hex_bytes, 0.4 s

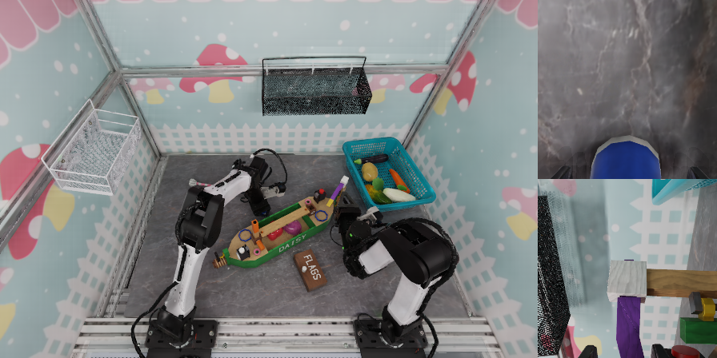R 259 735 508, 3 -2 100, 1 100 2, 31. L -29 862 550, 24 97 9, 34 0 -94, 65. Camera 886, 0 78 63, 100 0 0

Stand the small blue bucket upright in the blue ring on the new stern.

7FF7FB7F980D7EC806A9A8008008008008008004DB
